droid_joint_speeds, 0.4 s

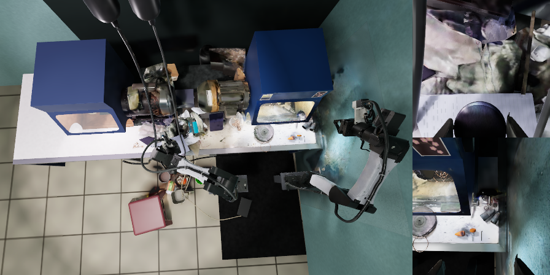R joints -20 75 103 -86 -11 -16, 261 -266 351, 55 1 -83, 0 -100 -1, 59. L joints 63 98 59 -19 31 38, 253 531 100, 65 19 -73, 29 -96 2, 45. Camera 74 336 1190, 18 -1 -98, -6 -100 0

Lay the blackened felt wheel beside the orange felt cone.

[0.00, 0.00, 0.00, 0.00, 0.00, 0.00, 0.34, 0.00, 0.00, 0.02, -0.03, 0.00, 0.01, 0.63]
